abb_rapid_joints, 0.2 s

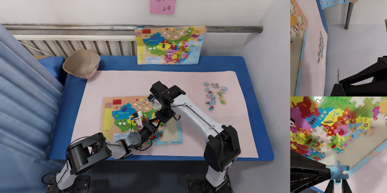R joints 34 111 95 -75 0 -9, 302 -138 117, 0 -1 -100, 68 -73 0, 13. L joints -61 128 53 76 -16 -90, 300 -111 104, 70 -71 0, 0 0 100, 1. Camera 24 -48 904, 45 1 -89, 0 -100 -2
T_ROB_R: MoveAbsJ [34.0,110.5,94.9,-74.9,0.4,-9.4], vmax, fine, tool0;
T_ROB_R: g_MoveTo 12.6;
T_ROB_L: MoveAbsJ [-61.5,128.3,52.8,75.6,-15.8,-90.1], vmax, fine, tool0;
T_ROB_L: g_MoveTo 0.9;

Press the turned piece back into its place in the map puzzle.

T_ROB_R: MoveAbsJ [34.1,110.6,94.6,-74.9,0.4,-9.3], vmax, fine, tool0;
T_ROB_R: g_MoveTo 11.6;
T_ROB_L: g_MoveTo 0.0;
